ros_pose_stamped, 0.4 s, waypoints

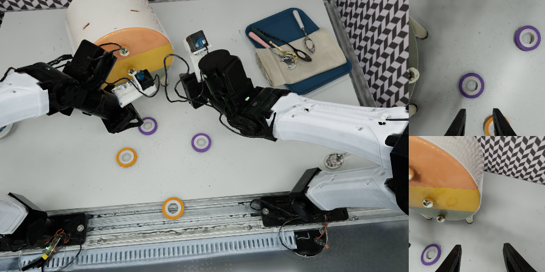R 303 -73 172, 80 39 -46, 44 -90 0, 52. L 243 79 93, 17 -42 -89, -89 -46 5, 31. Camera -109 -67 713, 42 -3 -91, -9 -100 -1
right_pose: {position: {x: 0.3032, y: -0.0727, z: 0.1723}, orientation: {x: -0.833, y: -0.192, z: -0.505, w: 0.118}}
right_gripper: {position: 0.0523}
left_pose: {position: {x: 0.2430, y: 0.0788, z: 0.0926}, orientation: {x: 0.833, y: -0.502, z: 0.185, w: 0.139}}
left_gripper: {position: 0.0306}

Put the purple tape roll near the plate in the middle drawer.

right_pose: {position: {x: 0.2944, y: -0.0791, z: 0.1658}, orientation: {x: -0.837, y: -0.201, z: -0.496, w: 0.117}}
right_gripper: {position: 0.0512}
left_pose: {position: {x: 0.2502, y: 0.0644, z: 0.0601}, orientation: {x: 0.843, y: -0.486, z: 0.199, w: 0.119}}
left_gripper: {position: 0.0303}
